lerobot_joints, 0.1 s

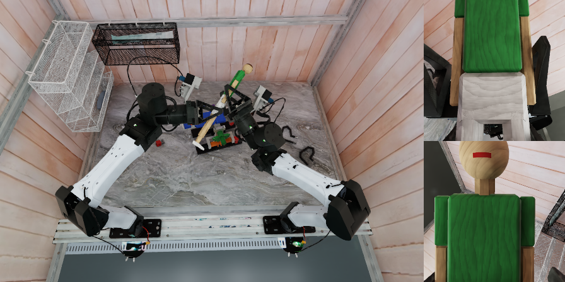R joints 40 72 50 51 4 74, 314 -52 443, 71 52 47, 51 8 -86, 90. L joints -33 79 81 -7 52 -53, 255 -24 421, 7 -100 -6, -53 -9 84, 54. Camera -148 -5 966, 49 0 -87, -2 -100 -1
{"right_j1.pos": 40.4, "right_j2.pos": 71.8, "right_j3.pos": 50.1, "right_j4.pos": 50.6, "right_j5.pos": 4.1, "right_j6.pos": 73.9, "right_grip.pos": 98, "left_j1.pos": -33.3, "left_j2.pos": 79.2, "left_j3.pos": 81.1, "left_j4.pos": -6.6, "left_j5.pos": 52.3, "left_j6.pos": -53.1, "left_grip.pos": 59}

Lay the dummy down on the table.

{"right_j1.pos": 40.6, "right_j2.pos": 71.3, "right_j3.pos": 49.9, "right_j4.pos": 50.7, "right_j5.pos": 5.1, "right_j6.pos": 73.8, "right_grip.pos": 98, "left_j1.pos": -33.3, "left_j2.pos": 79.2, "left_j3.pos": 80.9, "left_j4.pos": -6.3, "left_j5.pos": 51.7, "left_j6.pos": -53.3, "left_grip.pos": 13}
